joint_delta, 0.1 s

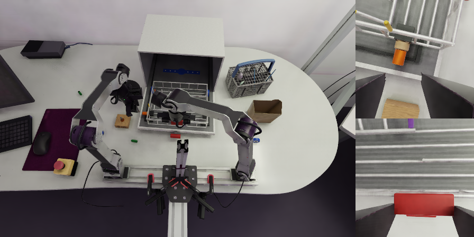R joints 60 110 92 -68 9 64, 218 19 141, 17 -3 -98, -7 -100 2, 56. L joints -6 92 71 -66 13 74, 289 214 148, 6 -22 -97, -99 -14 -3, 40. Camera -188 14 920, 48 0 -88, 2 -100 1

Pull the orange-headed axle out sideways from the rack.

R500500501499499500494 L489528519495498529501
